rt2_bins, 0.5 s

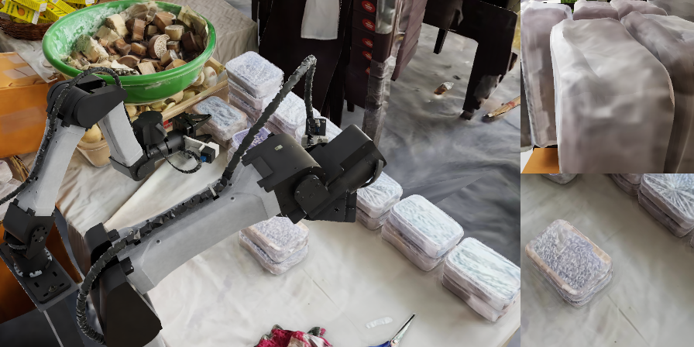R 341 -221 318, 53 46 -71, 65 -76 0, 93. L 532 302 57, 100 -1 -9, -9 -1 -100, 60. Camera -118 -596 917, 50 53 -68, 73 -68 0

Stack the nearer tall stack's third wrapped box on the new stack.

0 128 128 128 128 128 128 0 132 128 128 128 128 128 91
